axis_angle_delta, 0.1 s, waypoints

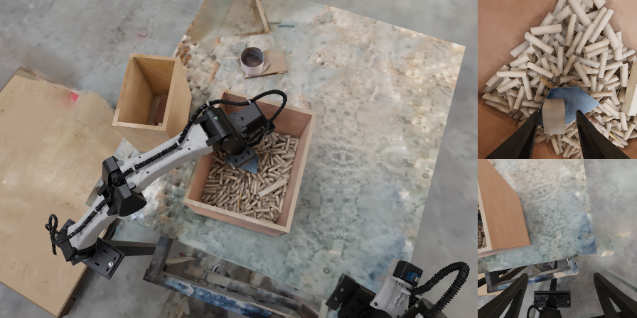R 271 -341 316, 48 0 -88, -1 -100 0, 94. L 457 34 109, 17 -16 -97, -51 -86 5, 54. Camera 219 -90 942, 25 14 -96, 50 -87 0

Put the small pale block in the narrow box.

right position: 0.0 0.0 0.0; gripper: 9.4
left position: -0.2 0.3 -0.7; rotation: 0.37 0.92 0.12 1.8
